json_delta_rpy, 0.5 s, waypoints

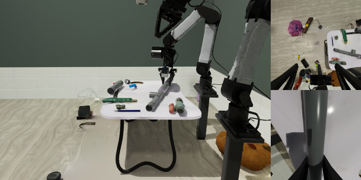R 206 -282 29, 5 15 -99, 97 -23 2, 34. L 275 275 315, 47 1 -88, 1 -100 -1, 95. Camera 294 938 319, 7 -96 -26, -100 -8 0

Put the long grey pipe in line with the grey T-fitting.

{"right": {"position": {"x": -0.5, "y": 0.9, "z": -3.0}, "rotation": {"roll": 0.0, "pitch": 0.5, "yaw": -0.2}, "grip": 0.66}, "left": {"position": {"x": -0.1, "y": 0.0, "z": 0.0}}}
